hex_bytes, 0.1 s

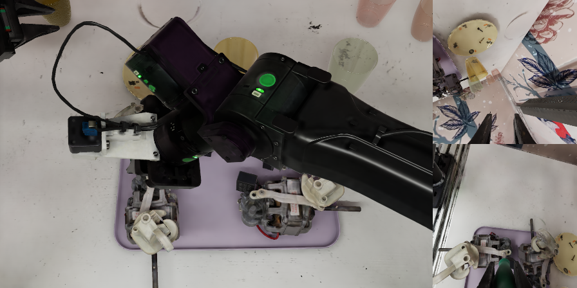R -100 502 223, -62 78 7, -11 -18 98, 19. L -252 505 456, 67 54 51, -26 -47 84, 22. Camera 728, 0 90 44, 100 0 0

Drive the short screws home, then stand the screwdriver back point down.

7FE8148057F17FD7A6FFF800800800800800800C23
